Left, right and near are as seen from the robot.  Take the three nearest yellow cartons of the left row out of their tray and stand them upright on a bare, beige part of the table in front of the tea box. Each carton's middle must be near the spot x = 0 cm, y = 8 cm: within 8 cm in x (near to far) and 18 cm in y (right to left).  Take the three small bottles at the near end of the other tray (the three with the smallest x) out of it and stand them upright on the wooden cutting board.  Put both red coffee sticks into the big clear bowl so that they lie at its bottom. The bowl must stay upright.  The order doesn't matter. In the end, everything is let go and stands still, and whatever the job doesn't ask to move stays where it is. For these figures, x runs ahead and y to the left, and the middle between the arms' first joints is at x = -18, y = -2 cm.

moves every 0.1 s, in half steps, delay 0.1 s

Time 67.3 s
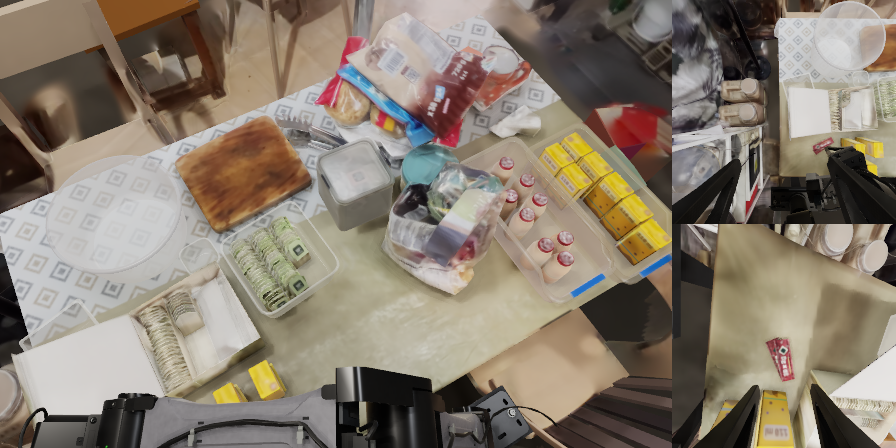C564 R440687254481598499427487568055 L398635256476588540587501549092

R471524483490480502500
R474526485488484501500
R474516485487486503500
R477508484489488503500
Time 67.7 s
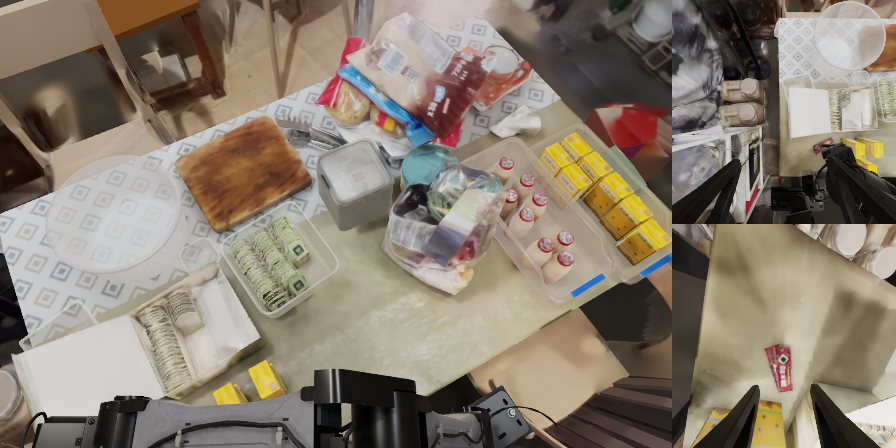C564 R439693254485599498423489563055 L398635256476588540587501549092

R476506485489488503500
R477508484489490503500
R479510485489490503500
R479510485487490503500
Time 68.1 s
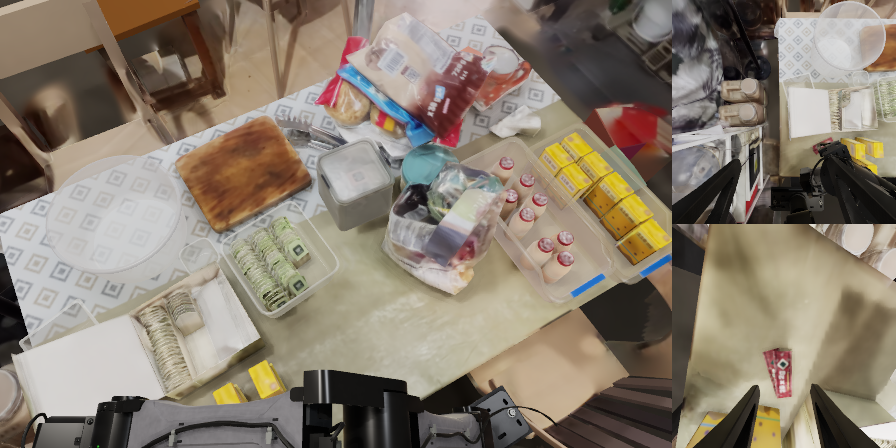C564 R438695254486599498422490561055 L398635256476588540587501549092

R479504485488492505500
R480498483488492505500
R480494486488494505500
R483494485488494505500
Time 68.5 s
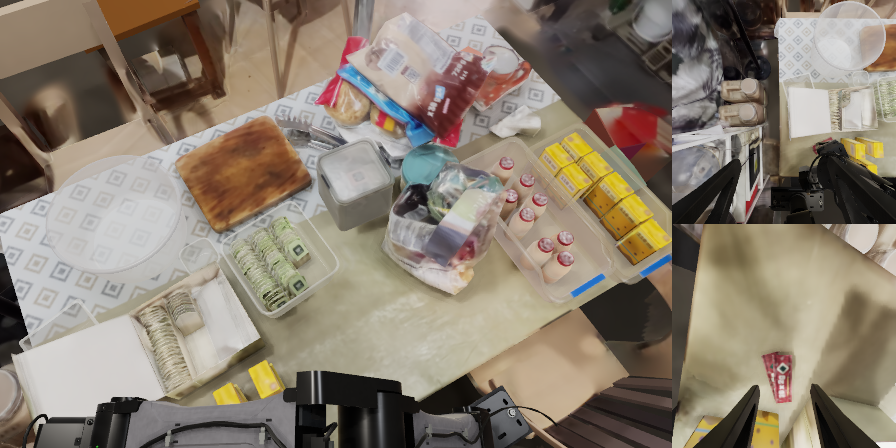C564 R438696253487599498421491560055 L398635256476588540587501549092

R483494485488494505500
R483494485488494505500
R484494487488496505500
R489496490492496503500
R496498495
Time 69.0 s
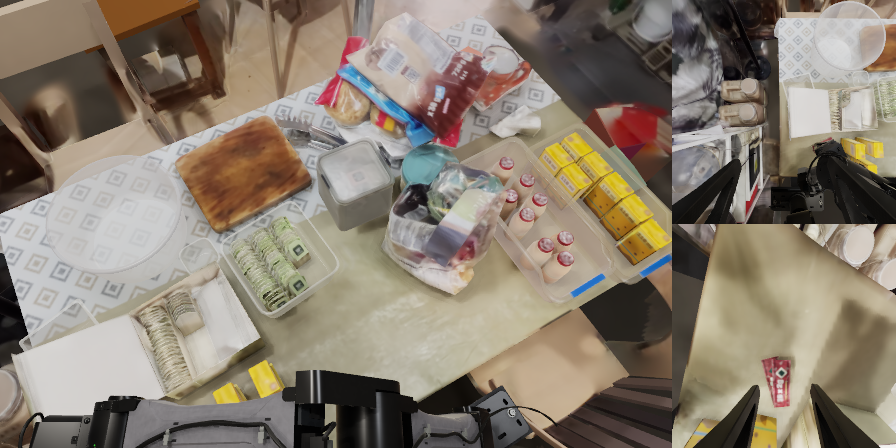C564 R436695252485599493420492559055 L398635256476588540587501549092

hold
hold
hold
hold
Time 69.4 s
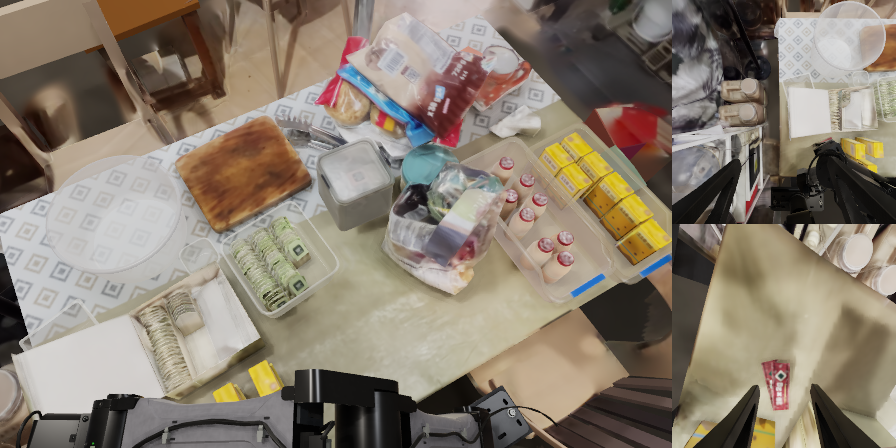C564 R436695251485598492419492558055 L398635256476588540587501549092

R506518501501502494500
R508534502500502491500
R508532502502502492500
R508532502502502492500
R509528500502502492500
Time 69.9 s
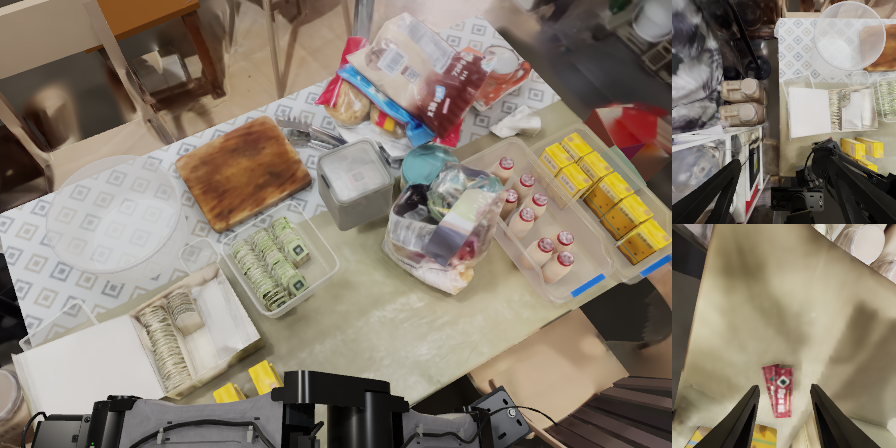C564 R436699252488599492419495558055 L398635256476588540587501549092

R508524502501502494500
R508526502501502494500
R506522501501502494500
R506518501
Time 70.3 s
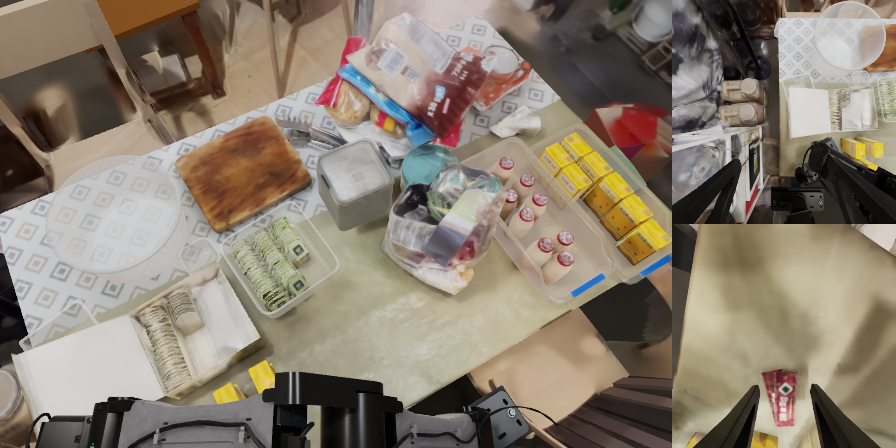C564 R437703252491599492419497558055 L398635256476588540587501549092

R508520502501502494500
R506516501
R506516501501502494500
R508518502
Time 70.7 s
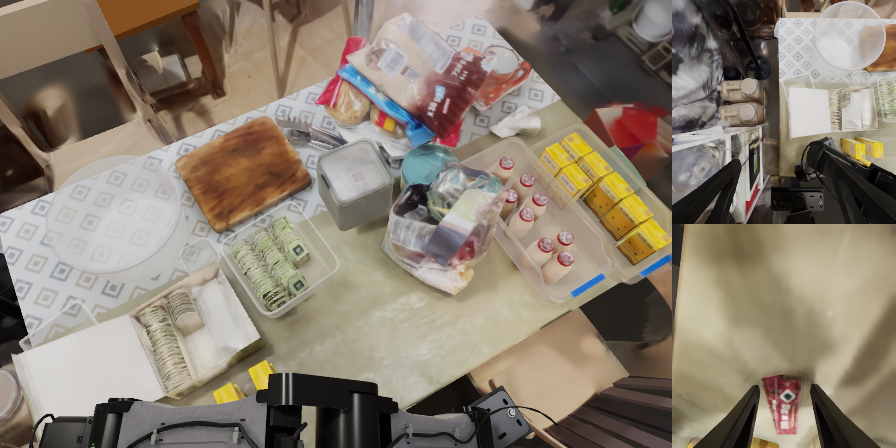C564 R437705252493599492419499558055 L398635256476588540587501549092

R506514501
R504508500
R506508501
R506508501
R506508501
R506508501
R506508501
R506508501
R506508501
R506508501
R506508501
R506508501
R506508501
R506508501502500496460
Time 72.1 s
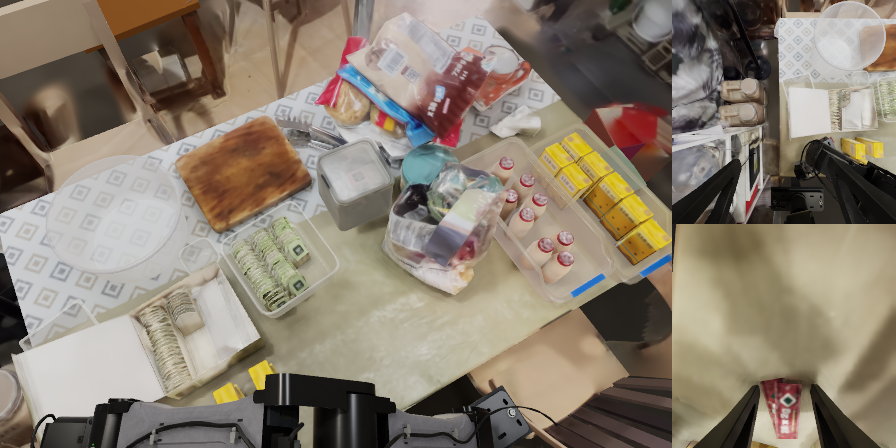C564 R437706251494599492419500558055 L398635256476588540587501549092

R506508501502500496460
R509508500500498496465
R512508499500498496475
R512508499500498496475
